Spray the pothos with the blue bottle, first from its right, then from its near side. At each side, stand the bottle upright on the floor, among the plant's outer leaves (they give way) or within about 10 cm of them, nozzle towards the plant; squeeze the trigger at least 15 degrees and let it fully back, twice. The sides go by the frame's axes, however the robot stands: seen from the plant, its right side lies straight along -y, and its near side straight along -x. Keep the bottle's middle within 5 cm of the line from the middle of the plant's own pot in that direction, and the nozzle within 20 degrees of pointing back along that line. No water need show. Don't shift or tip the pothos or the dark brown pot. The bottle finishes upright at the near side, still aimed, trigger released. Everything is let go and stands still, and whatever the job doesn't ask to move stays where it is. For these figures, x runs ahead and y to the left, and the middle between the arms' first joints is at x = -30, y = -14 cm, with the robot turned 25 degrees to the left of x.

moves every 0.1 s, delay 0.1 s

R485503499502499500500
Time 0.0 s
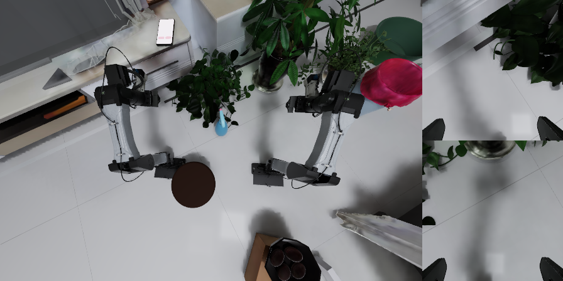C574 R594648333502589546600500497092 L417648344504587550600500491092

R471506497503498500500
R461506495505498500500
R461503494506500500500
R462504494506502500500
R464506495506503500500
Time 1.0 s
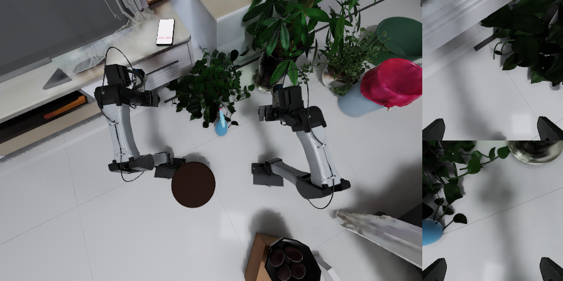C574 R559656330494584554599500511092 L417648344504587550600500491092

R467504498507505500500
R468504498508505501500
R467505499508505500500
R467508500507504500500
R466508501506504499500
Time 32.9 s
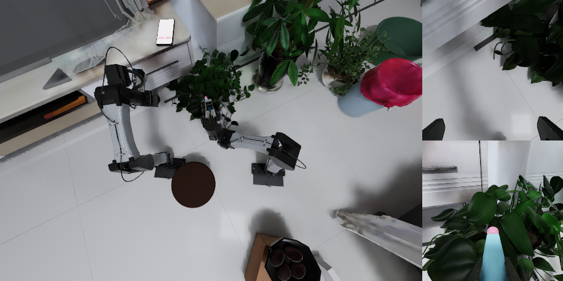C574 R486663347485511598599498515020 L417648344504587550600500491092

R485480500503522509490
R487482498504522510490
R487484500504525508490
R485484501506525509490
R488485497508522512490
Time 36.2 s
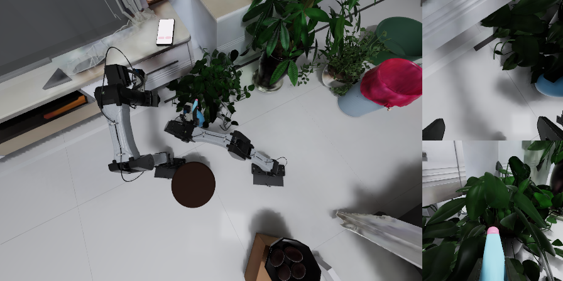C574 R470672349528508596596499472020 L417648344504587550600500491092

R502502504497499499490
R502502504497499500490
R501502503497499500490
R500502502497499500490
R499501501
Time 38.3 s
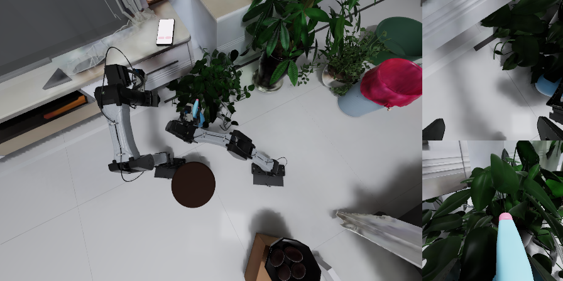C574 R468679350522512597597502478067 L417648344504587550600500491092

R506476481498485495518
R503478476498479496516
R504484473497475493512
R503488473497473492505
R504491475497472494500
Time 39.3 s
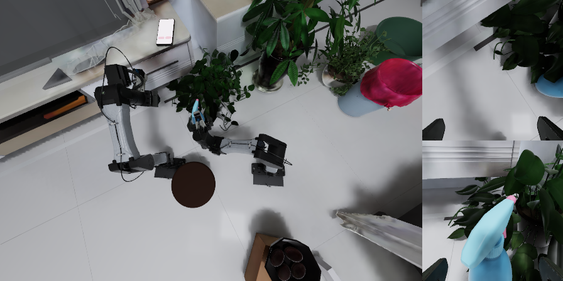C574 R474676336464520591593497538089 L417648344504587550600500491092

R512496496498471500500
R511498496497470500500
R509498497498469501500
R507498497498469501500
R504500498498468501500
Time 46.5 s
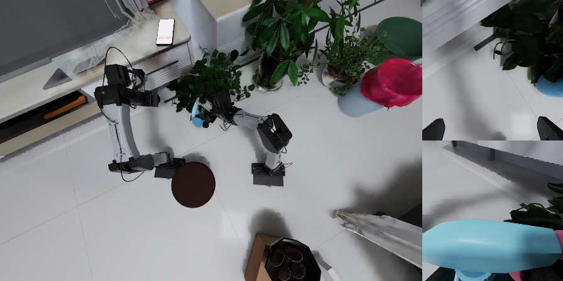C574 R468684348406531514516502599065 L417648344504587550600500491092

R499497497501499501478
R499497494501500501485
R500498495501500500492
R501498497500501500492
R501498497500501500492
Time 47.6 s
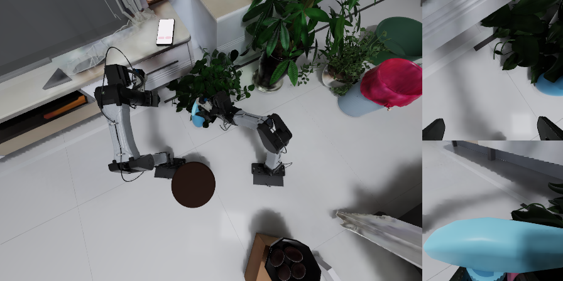C574 R468684348406531514516501599043 L417648344504587550600500491092

R502499498
R501499498
R501499499
hold
hold
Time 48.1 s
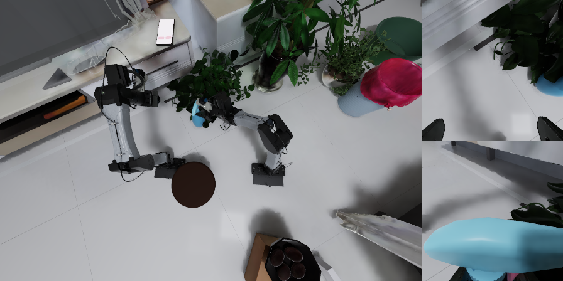C574 R468684347406531515516501599043 L417648344504587550600500491092

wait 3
R501499503500499501514
R501499507500499500510
R500499506500499500523
R499499504500499501516
R499499502501499501527
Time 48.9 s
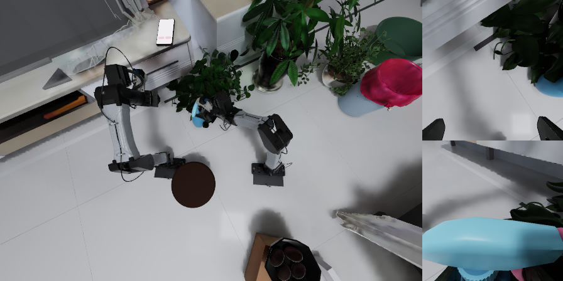C574 R469684348406531515517502599070 L417648344504587550600500491092

R500499500501498501519
R508500499501498501510
R515500497
R527498495501503501500
R534494495502507501500
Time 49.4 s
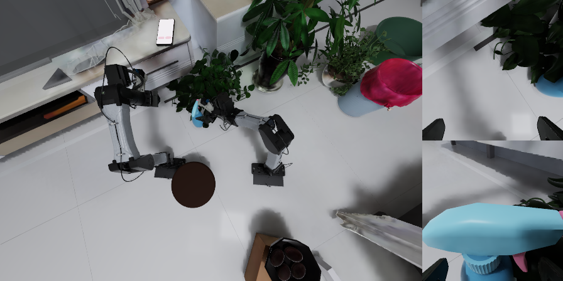C574 R473685346406531516518503598089 L417648344504587550600500491092

R537486493502506501500
R537481495501504500500
R535480497
R532467491
R528455483
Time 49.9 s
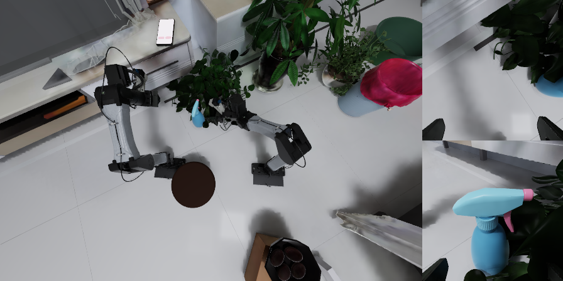C574 R488677342408532522525504597089 L417648344504587550600500491092

R519440477504497502500
R511431476505497502500
R503449487505497502500
R498465499507498503500
R496486503504498502500
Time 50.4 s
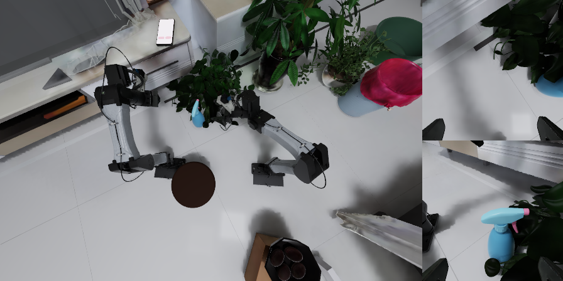C574 R495658334408531523525503597089 L417648344504587550600500491092

R495495503
R495495503
R495495503
R496496503
R496498502
R497501501
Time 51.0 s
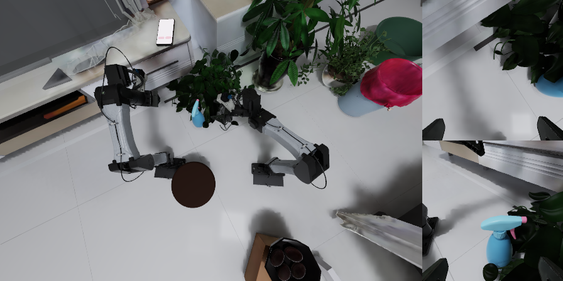C574 R494656335407530522524502597089 L417648344504587550600500491092

R499501501
hold
hold
hold
hold
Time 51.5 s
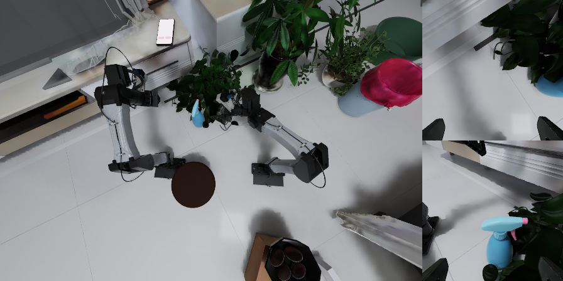C574 R494656335407530521523501597089 L417648344504587550600500491092

hold
hold
hold
hold
hold
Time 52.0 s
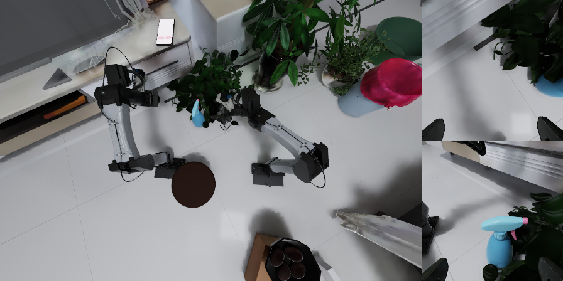C574 R494656335407530521523501597089 L417648344504587550600500491092

hold
hold
hold
hold
hold
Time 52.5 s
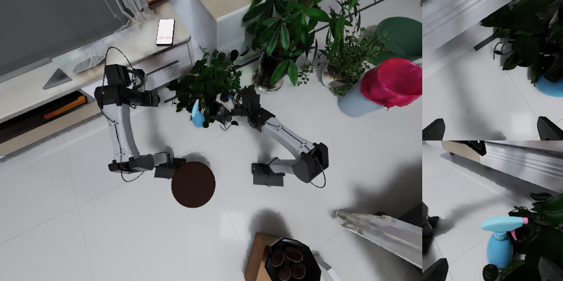C574 R494656335407530521523501597089 L417648344504587550600500491092

done
